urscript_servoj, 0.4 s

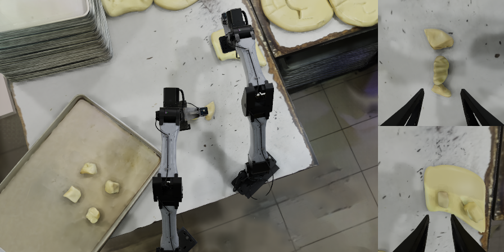R joints -33 134 125 -64 -1 -6, 444 -511 101, 26 -14 -96, -45 -89 1, 42. L joints -44 141 133 -68 16 80, 352 -173 80, -2 -35 -94, -82 55 -18, 67. Camera 96 46 1459, 15 -15 -98, -68 -73 0
servoj([-0.5686, 2.3393, 2.1890, -1.1240, -0.0234, -0.1113]) # right
rq_move(142) # right
servoj([-0.7595, 2.4669, 2.3254, -1.1894, 0.2779, 1.3881]) # left
rq_move(74) # left

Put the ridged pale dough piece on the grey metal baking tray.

rq_move(140) # right
servoj([-0.7824, 2.5250, 2.2870, -1.0826, 0.2684, 1.3625]) # left
rq_move(71) # left
